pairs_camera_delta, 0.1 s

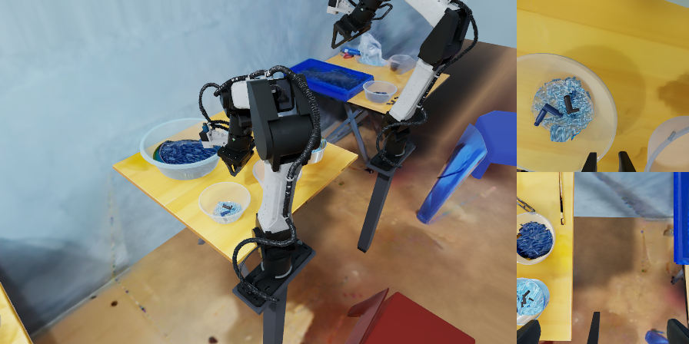R 279 -436 1106, -37 47 80, 66 -47 59, 94. L -63 -4 908, -14 71 69, 48 -56 67, 16. Camera 676, 0 -78 -62

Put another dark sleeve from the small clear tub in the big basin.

R: position x=+0 y=+0 z=+0 | L: position x=-34 y=+59 z=+3 rotation rx=-0.1 ry=-4.5 rz=-4.5 grip=-1
